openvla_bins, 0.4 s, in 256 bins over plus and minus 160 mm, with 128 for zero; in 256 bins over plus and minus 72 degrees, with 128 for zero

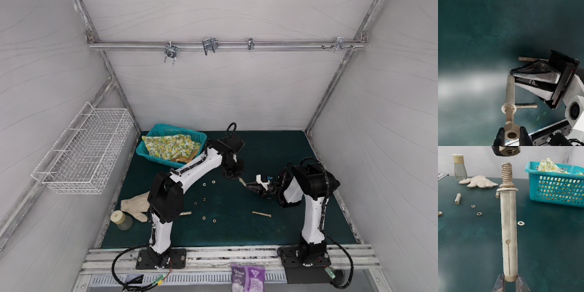R 146 204 909, -99 -5 16, 14 -80 59, 10. L 92 141 829, 41 55 73, 91 -32 -27, 12. Camera 882, 1 -65 -76

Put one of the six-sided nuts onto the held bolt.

128 128 128 128 128 128 0 128 128 128 128 128 128 0
